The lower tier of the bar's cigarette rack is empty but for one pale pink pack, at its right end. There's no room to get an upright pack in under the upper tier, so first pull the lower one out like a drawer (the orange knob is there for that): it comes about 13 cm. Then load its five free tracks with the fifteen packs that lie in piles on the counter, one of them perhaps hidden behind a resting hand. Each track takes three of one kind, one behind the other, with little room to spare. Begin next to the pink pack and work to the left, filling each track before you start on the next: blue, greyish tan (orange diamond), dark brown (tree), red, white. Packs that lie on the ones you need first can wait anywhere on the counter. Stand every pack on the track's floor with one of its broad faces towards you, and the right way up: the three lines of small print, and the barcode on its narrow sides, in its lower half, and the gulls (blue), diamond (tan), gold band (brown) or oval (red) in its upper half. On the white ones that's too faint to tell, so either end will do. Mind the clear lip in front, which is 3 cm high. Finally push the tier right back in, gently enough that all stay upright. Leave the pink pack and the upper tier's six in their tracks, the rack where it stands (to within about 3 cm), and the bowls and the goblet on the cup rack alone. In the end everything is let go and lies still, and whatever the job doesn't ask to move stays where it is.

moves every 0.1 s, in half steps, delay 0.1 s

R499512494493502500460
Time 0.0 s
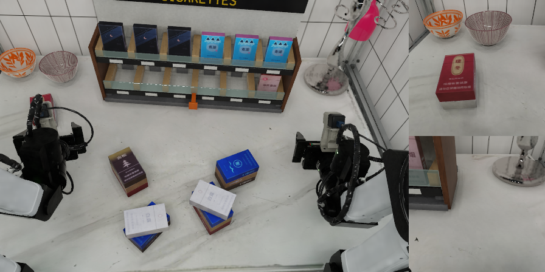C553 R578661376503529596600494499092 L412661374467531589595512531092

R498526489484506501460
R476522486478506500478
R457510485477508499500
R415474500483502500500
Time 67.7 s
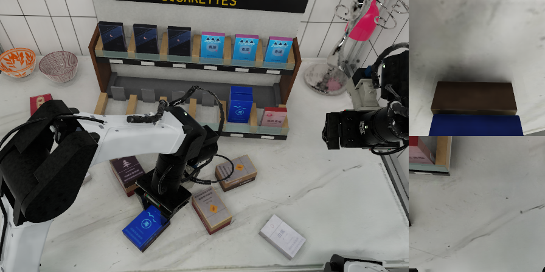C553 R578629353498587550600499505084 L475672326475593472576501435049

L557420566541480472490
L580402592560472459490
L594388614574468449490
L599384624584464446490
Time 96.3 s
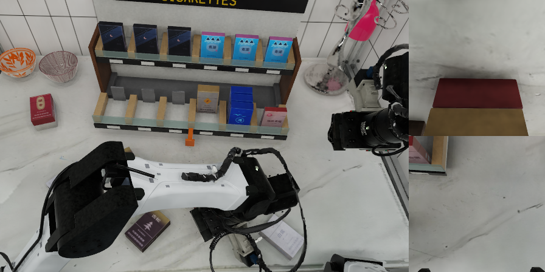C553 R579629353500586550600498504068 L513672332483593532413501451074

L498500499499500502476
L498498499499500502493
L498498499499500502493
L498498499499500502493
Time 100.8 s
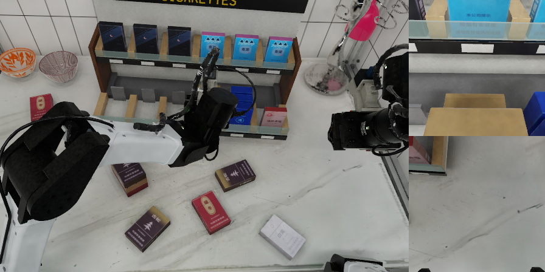C553 R579629353500586550600498504068 L505649393506535593600499494049

L498456511512496489490
L499458512512496489490
L500462510511498491490
L501468506510498492490
L502478501505500496490
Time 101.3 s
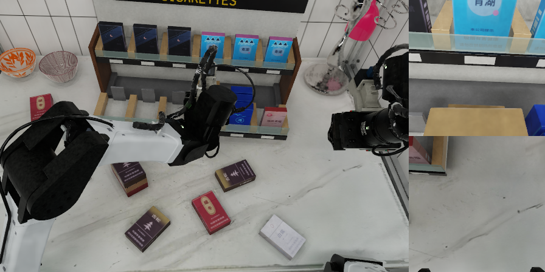C553 R579629353500586550600498504068 L505646394506531595600496495049

L500486500
L501490498
L501492498
L501492498
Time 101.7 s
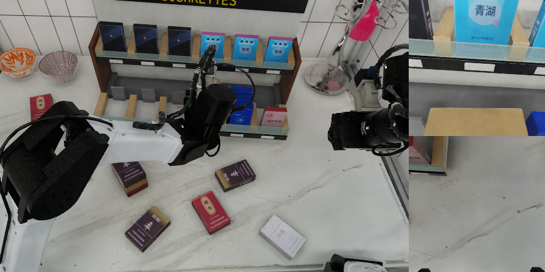C553 R579629353500586550600498504068 L505645394506530595600495496049

L499492497
L499492497
L499494497
L501496498
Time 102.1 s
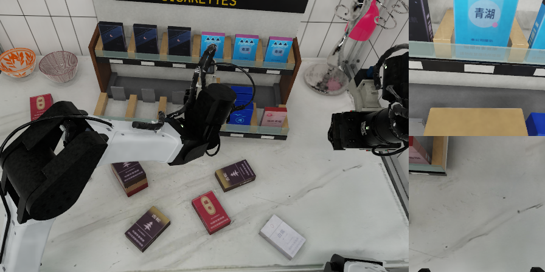C553 R579629353500586550600498504068 L505644394506529595600495496049

hold
L501506498
L501506498
L501504498
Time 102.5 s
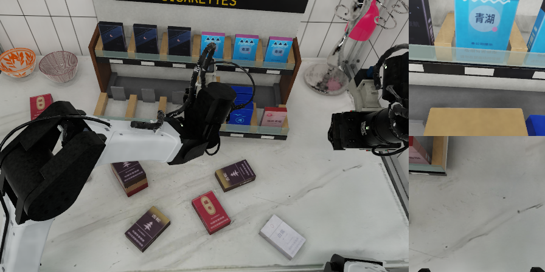C553 R579629353500586550600498504068 L505644394506529595600495496049

L501504498
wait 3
L503506499
L502508501
L502524501498500503490
L502538501495500504490
L504554501493500507490
L504570501490500510490
L505584503488500514490
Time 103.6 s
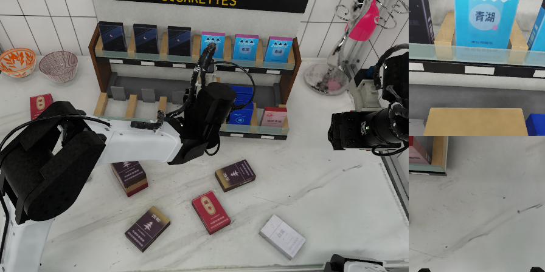C553 R579629353500586550600498504068 L505644394506530595600495496049

L505594506485500514490
L504584508488500514490
L505568506492500509490
L504552505494500505490
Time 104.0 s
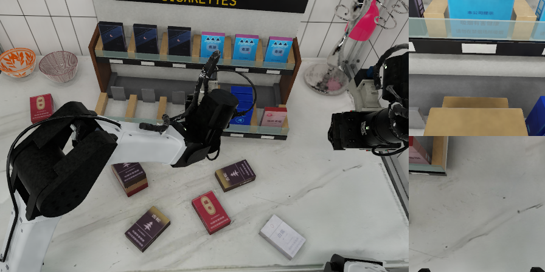C553 R579629353500586550600498504068 L505651395504534594600499496049

L504542505494500505490
L504538505495500504490
L502540504495500504490
L501544503494500505490
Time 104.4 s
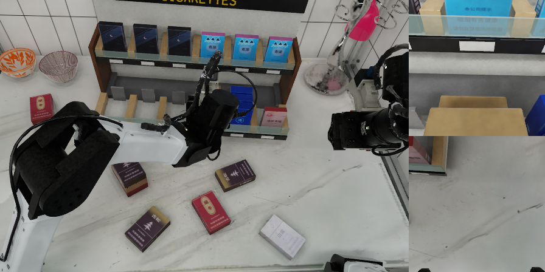C553 R579629353500586550600498504068 L506652395505534594600499495049

L501544503494500505490
L499540502495500504490
L498524503
L498506503
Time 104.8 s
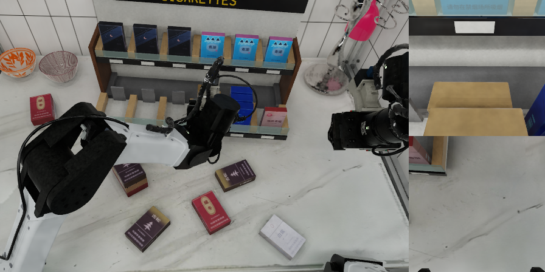C553 R579629353500586550600498504068 L506657395504536593600502495049

hold
hold
hold
hold
L500498500501500498526
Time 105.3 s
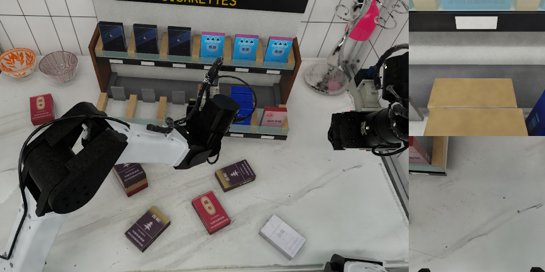C553 R579629353500586550600498504068 L506657395504537593600502495049

L500498500500500500526
L500498500500500500517
hold
hold
